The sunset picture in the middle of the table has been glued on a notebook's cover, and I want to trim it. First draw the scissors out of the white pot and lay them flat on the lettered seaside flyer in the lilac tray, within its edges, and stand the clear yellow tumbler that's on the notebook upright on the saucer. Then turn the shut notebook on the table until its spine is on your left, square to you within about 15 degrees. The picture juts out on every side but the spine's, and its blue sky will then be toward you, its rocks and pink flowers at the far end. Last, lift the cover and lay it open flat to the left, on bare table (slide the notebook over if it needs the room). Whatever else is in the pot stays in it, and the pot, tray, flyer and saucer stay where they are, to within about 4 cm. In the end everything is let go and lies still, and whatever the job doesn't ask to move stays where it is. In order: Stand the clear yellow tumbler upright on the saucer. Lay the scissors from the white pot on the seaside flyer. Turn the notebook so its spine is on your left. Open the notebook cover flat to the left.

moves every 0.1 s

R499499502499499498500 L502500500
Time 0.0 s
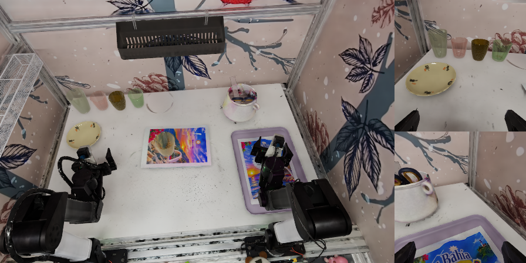C556 R570692371530513595595500470092 L398697362477517596597498523091

R498498504497498497500 L505500500499501500500
R496495510493495492494 L512499500496503500500
R493489515491492488494 L518498499494505501500
R491484521489490484492 L525496500492507501500
R490487522486489482500 L529498501490508501500
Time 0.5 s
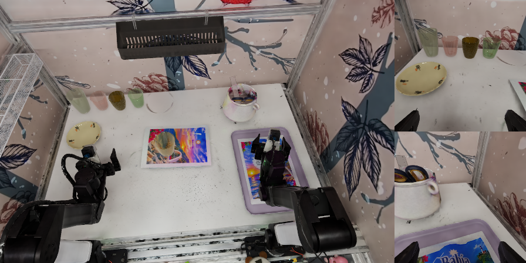C556 R568689375525517595596488477083 L405695362484520597599499516091

R490493521483488480493 L533501501487509502500
R489495520481488480500 L534504499485509502500
R490495518481488480493 L534506498484509503500
R490493518482487480500 L533506498484509503500
R490492518482487479493 L533506497484508503500
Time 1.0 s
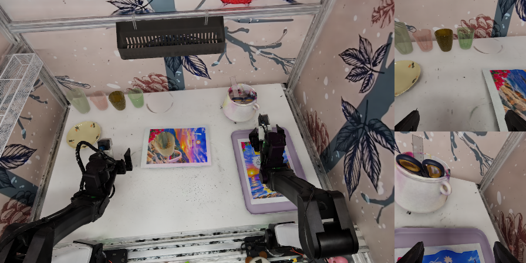C556 R564686383517531594593463495073 L420694363499533594600502500091

R490492518482487479500 L533505497484508503500
R490492518482488479493 L533503497485508502500
R490496517481487480500 L532501497485508502500
R490498516481487480493 L532500496486509502500
R489497516481487480500 L534501496485509502500
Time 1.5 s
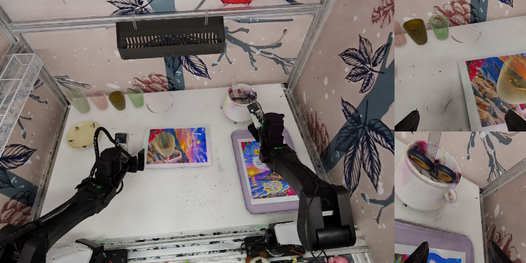C556 R562681391514544589580442516062 L435692363510547587599503487091

R488497516482487480493 L535503496485510503500
R487497516482487480500 L536505496484510503500
R487498516482486480494 L536504495484510503500
R488498515481487479500 L536503494484510502500
R489499515481487479493 L534503494485510502500
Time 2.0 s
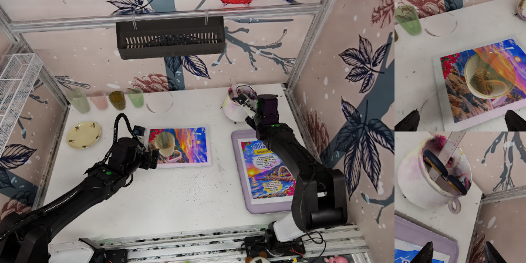C556 R558678399513557581561431539053 L449690363520561577596502473091

R489500514481487479495 L532504494485510502500
R491501513482488479493 L524505494488508502500
R492503512481488479495 L518504494490506501500
R492503512482488479493 L509504494493503501500
R492503512481488479495 L505503497495502501500
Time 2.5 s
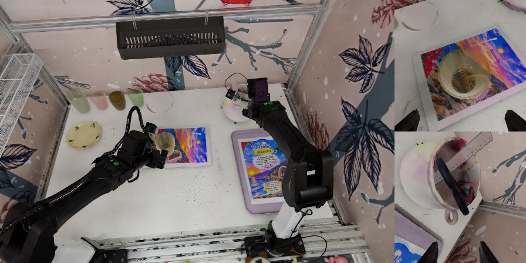C556 R554677407517568571537429560042 L457691362525569568594500465091

R492504512481488479493 L503501499
R493504510482488480500 L503500500
R495505504485491484500 L503498501
R497506501487492486500 L503498501
R497505501488493487500 L503498501
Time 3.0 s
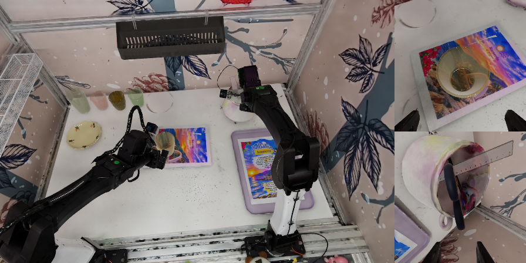C556 R552678412522575563515434574036 L457691362526570566593500464091

R496503504489494488500 L502499501
R495502504490494488500
R496503500492495491500
R497503500492495491494
R497503502491495491494
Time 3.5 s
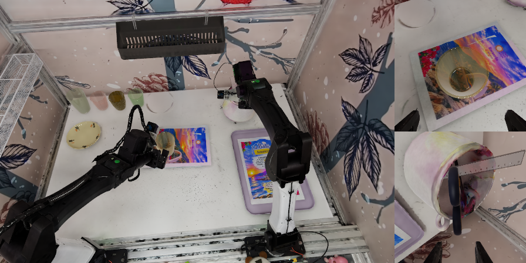C556 R551678415527577558504439579032 L458691362526571566593500464091

R497501503493496492500
R497503500494497494500
R498505495495498496500
R498503497497499497500
R498502498498499498500
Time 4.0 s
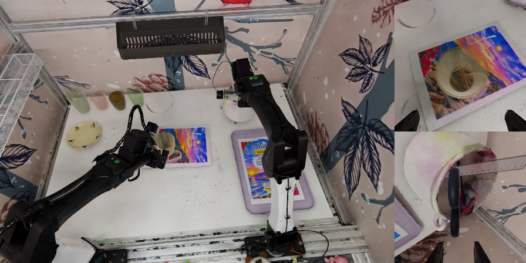C556 R551678415529578556500442581031 L458691362526571566593500464091

R498501499498499498500
R497501499
R498501500
hold
hold
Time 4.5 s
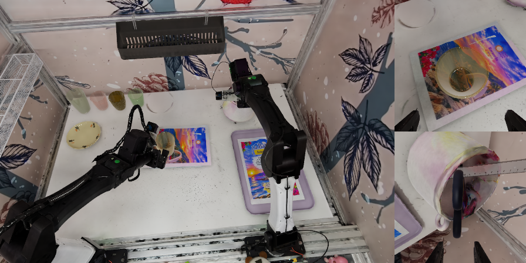C556 R550679415529578555498443582031 L458691362526571566593500464091

hold
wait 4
R501502501 L503508506
R502504502499501501500 L506516513
R504508504 L509524521
R505511505497502502500 L511525526
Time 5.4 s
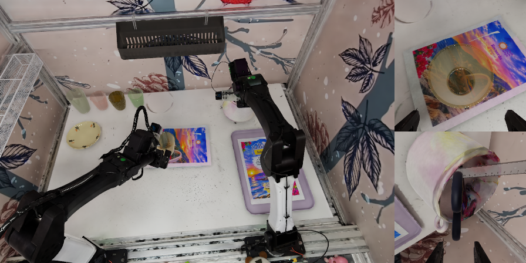C556 R550680416530579554498444583031 L460698365525573564593500464091

R506513506498501502500 L512521529503500498500
R505513507 L513517531505500497500
R506512506499501502494 L511514530505500497500
R507512507500501502494 L508513528504500498500
R505513508500501501495 L505507522504499498500
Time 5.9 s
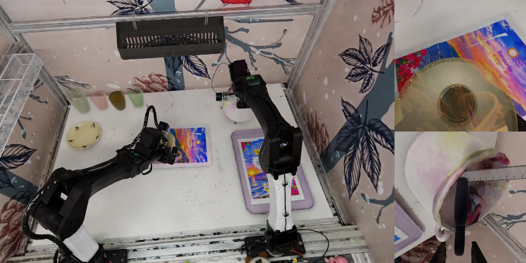C556 R551684417530580552499446584025 L464708374526573564593499464091

R504510508 L503504517504500498500
R504507506 L500500510503500499500
R504504505 L499499507
R504502504 L498498505
R504502503 L497499505
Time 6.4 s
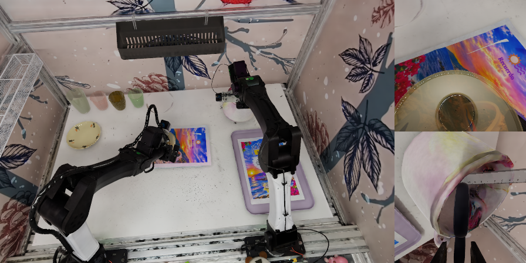C556 R551686419530580552499446584024 L465709376526571565593499464091

R504502503 L497500504
R504502503 L497500504
R503503502500500502476 L497500503501500500468
R502503501500500501476 L498501502501500500468
R500503500500499501491 L499501501500500500480
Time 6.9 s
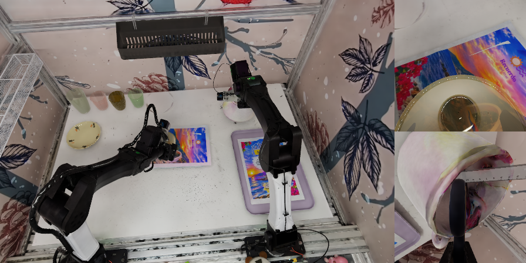C556 R552686419530580552500445584011 L465708377526570566593499464080

R500502500500500501490 L500501500500500500480
R500502500500500501490 L499501500500500500480
R499497497 L499497500
R498493495 L499493500
R496480488 L499481500
R495468480 L499470499
